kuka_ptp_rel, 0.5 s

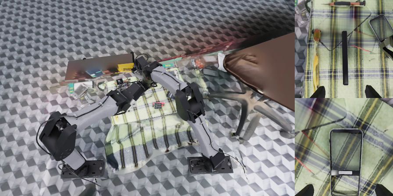R joints 35 139 121 -57 -2 -7, 431 -1 48, 18 17 -97, 67 -75 -1, 84. L joints -45 97 70 -44 -25 -56, 315 99 118, 51 10 -85, 24 -97 3, 55. Camera -103 -17 950, 46 0 -89, -3 -100 -2

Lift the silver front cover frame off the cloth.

R: PTP_REL {A1 0.04, A2 0.41, A3 0.81, A4 -0.75, A5 0.09, A6 0.14}
R: GRIP(84.0)
L: PTP_REL {A1 1.52, A2 -1.91, A3 -0.59, A4 -0.63, A5 0.46, A6 1.59}
L: GRIP(55.7)
